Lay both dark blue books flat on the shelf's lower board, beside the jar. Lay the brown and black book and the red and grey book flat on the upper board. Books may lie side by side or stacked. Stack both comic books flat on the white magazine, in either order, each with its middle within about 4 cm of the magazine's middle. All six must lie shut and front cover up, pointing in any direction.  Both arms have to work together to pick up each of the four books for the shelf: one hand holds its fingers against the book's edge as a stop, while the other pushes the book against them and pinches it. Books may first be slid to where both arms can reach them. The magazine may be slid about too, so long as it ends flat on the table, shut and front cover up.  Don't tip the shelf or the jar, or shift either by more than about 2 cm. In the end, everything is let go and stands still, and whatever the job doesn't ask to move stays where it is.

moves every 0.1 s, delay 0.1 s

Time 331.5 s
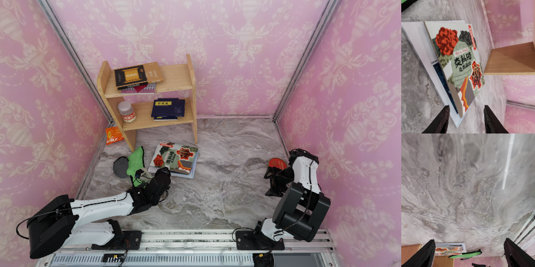C550 R574695333462592506482499402078 L455691353508549587537418543043

L500496491497500502500
L501501494498501502500
L500509495497501503500
L499514495496501503500
L499514495496501503500
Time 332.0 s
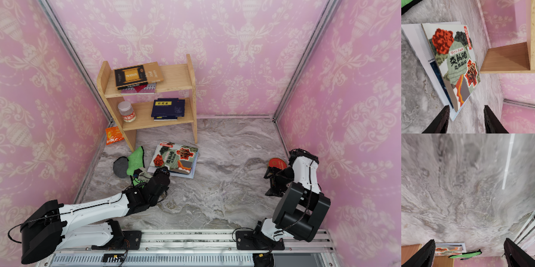C550 R574695333462592506482499402078 L455689352508549587537418543043

L499513495496501503500
L499513495496501503500
L499513495496502503500
L499513495496502503500
L499513495496502503500
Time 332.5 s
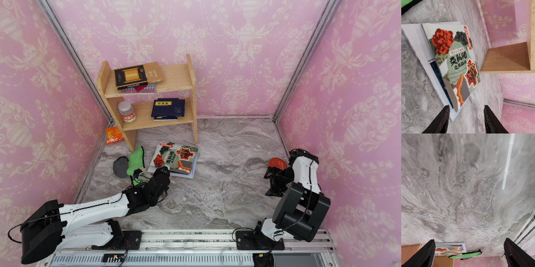C550 R574695333462592506482499402078 L455689352508549587537418543043

L500513495496502503500
L500514494496502503500
L500514494496502503500
L500514495496502503500
L500513495496502503500
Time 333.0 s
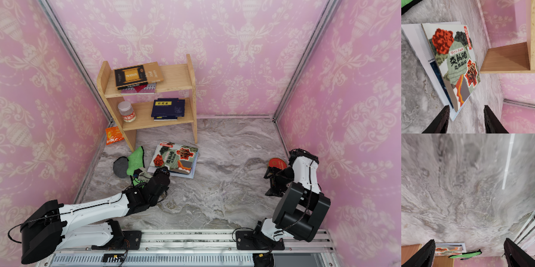C550 R574695333462592506482499402078 L455689352508549587537418543043

L500513495496502503500
L500513494496502503500
L500513494496502503500
L500513495496502503500
L500513495496502503500
L500514495496502503500
L500513494496502503500
L500513494496502503500
L500514494496502503500
L500514495496502503500
L500513495496502503500
L500513495496502503500
done
